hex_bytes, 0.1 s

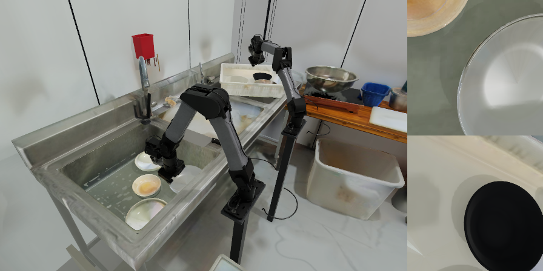R 393 455 1677, 14 69 72, 92 -36 17, 47. L -137 700 722, -3 95 30, 58 -23 78, 56. Camera 707, 0 55 84, 100 0 0

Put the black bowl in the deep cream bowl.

81F8448547EC8507887AC80080080080080080064D
